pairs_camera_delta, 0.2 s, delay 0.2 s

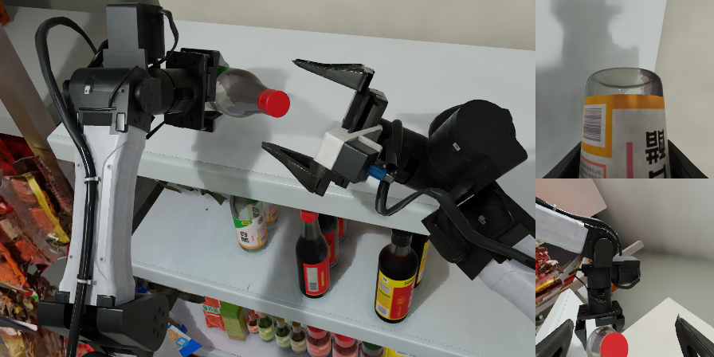R 23 -75 524, -92 -39 0, 36 -86 -36, 92. L -72 -134 734, 46 -19 87, 8 -96 -25, 65. Camera 867, -11 -70 -71

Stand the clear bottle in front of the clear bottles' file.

R: position x=+35 y=-4 z=+57 rotation rx=-4.4 ry=+6.5 rz=-9.9 | L: position x=+45 y=+14 z=-47 rotation rx=+1.4 ry=+22.0 rz=+5.4 grip=-41
